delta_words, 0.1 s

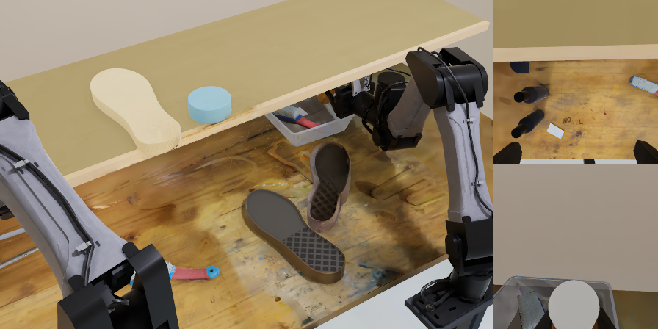R 203 739 1183, -58 2 81, 81 3 58, 32. L -325 543 545, -24 90 37, 86 1 52, 92. Camera 854, 0 64 77, 100 0 0

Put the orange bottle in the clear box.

R left 14 down 14 away 22 tipnear 1 cw 6 tipright 2 close 7 L right 0
